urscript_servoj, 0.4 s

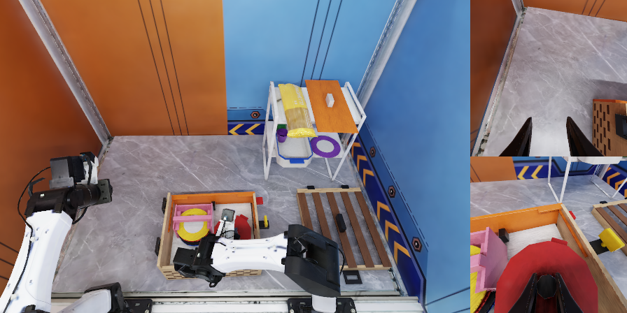R joints 78 105 71 -63 57 95, 205 -38 134, 81 -25 -52, -27 -96 5, 21. L joints 10 63 63 -51 0 0, 291 357 238, 62 11 -77, 18 -98 1, 40. Camera -140 -52 891, 65 0 -76, -1 -100 -1
servoj([1.3535, 1.8318, 1.2457, -1.1052, 1.0011, 1.6628]) # right
rq_move(200) # right
servoj([0.1735, 1.0971, 1.1049, -0.8977, 0.0066, 0.0024]) # left
rq_move(150) # left

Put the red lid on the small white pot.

servoj([1.3539, 1.8362, 1.2451, -1.1080, 1.0045, 1.6666]) # right
rq_move(160) # right
rq_move(151) # left
